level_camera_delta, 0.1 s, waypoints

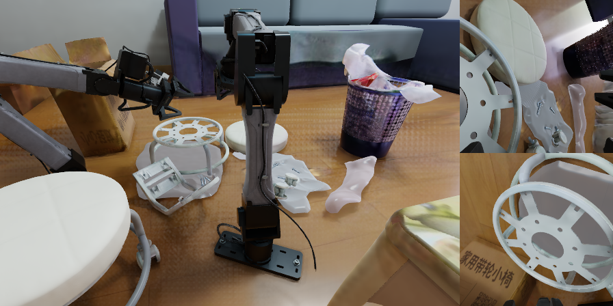R -35 221 774, -37 84 40, 18 48 -86, 26. L -152 246 751, 77 40 50, 57 -78 -25, 86. Camera 488, 0 50 86, 100 0 0

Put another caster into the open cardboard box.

R491516501494497502499 L515483494505500487501
